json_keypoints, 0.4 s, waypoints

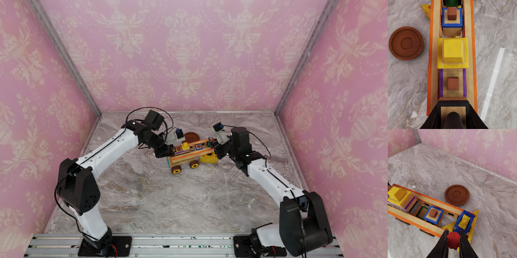R 381 -138 184, 67 54 -51, 63 -78 0, 14. L 351 55 158, 16 -47 -87, -95 -32 0, 31. Camera -114 -57 872, 64 1 -77, 0 -100 -1
{"right": {"points": [300.5, -203.1, 244.4, 370.3, -124.7, 183.9, 391.7, -151.4, 183.7]}, "left": {"points": [331.4, 111.2, 262.4, 326.4, 46.7, 158.1, 374.8, 62.9, 158.2]}}

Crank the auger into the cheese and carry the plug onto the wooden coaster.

{"right": {"points": [307.5, -185.7, 243.2, 379.6, -110.6, 182.6, 392.6, -125.8, 182.5]}, "left": {"points": [329.5, 113.9, 258.4, 325.7, 51.8, 153.4, 368.2, 65.6, 153.2]}}
